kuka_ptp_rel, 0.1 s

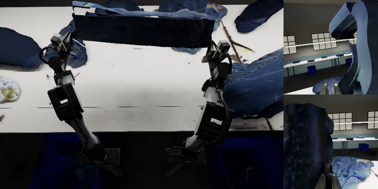R joints -22 88 55 55 -25 11, 452 -338 390, 94 8 33, 9 -100 -3, 10. L joints 26 112 77 71 38 -14, 516 366 399, 84 -27 46, -24 -96 -14, 9. Camera -184 0 952, 52 0 -85, 0 -100 -1

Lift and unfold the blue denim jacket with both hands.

R: PTP_REL {A1 0.00, A2 0.12, A3 -0.04, A4 0.22, A5 -0.01, A6 0.01}
R: GRIP(5.0)
L: PTP_REL {A1 -0.03, A2 -0.09, A3 0.01, A4 -0.30, A5 -0.12, A6 0.21}
L: GRIP(5.0)
